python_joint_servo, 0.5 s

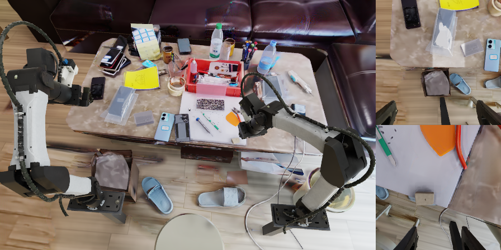R joints 36 100 74 -51 5 19, 304 -193 105, 23 7 -97, 29 -96 0, 51. L joints 13 76 97 -83 7 12, 273 445 318, 48 -1 -88, -1 -100 1, 93. Camera -198 31 944, 53 3 -85, 7 -100 1
right.servo_j([0.632, 1.740, 1.296, -0.894, 0.080, 0.326])
right.gripper.move(0.051)
left.servo_j([0.233, 1.330, 1.696, -1.452, 0.119, 0.211])
left.gripper.move(0.093)

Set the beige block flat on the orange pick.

right.servo_j([0.682, 1.844, 1.358, -0.841, 0.095, 0.384])
right.gripper.move(0.050)
